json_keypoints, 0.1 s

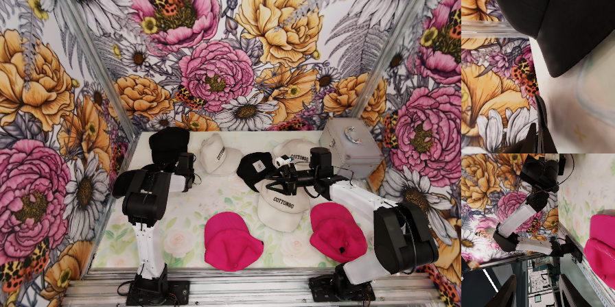R 290 -75 216, -2 99 -11, -16 -11 -98, 47. L 474 366 67, 56 75 -34, -20 -27 -94, 6. Camera -133 58 866, 65 0 -76, -2 -100 -1
{"right": {"points": [293.4, -194.4, 229.7, 295.7, -71.4, 249.4, 285.2, -79.0, 183.5]}, "left": {"points": [406.4, 275.1, 107.5, 471.3, 361.9, 54.2, 476.6, 369.1, 79.0]}}

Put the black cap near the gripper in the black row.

{"right": {"points": [293.4, -194.4, 229.6, 295.7, -71.4, 249.8, 285.1, -79.1, 182.8]}, "left": {"points": [404.7, 278.3, 100.3, 466.3, 369.0, 50.4, 470.5, 374.3, 69.3]}}
